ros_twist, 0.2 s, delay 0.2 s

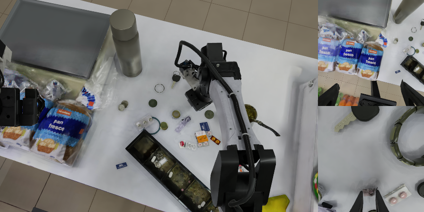R 497 -28 18, 11 14 -98, 78 -63 0, 17. L 254 323 309, 42 9 -90, 25 -97 2, 92. Camera 153 -4 782, 35 11 -93, 30 -96 0

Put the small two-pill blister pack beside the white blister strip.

right_twist: {linear: {x: 0.010, y: 0.000, z: 0.004}, angular: {x: 0.08, y: 0.01, z: -0.09}}
right_gripper: {position: 0.029}
left_twist: {linear: {x: 0.000, y: 0.000, z: 0.000}, angular: {x: 0.00, y: 0.00, z: 0.00}}
left_gripper: {position: 0.092}
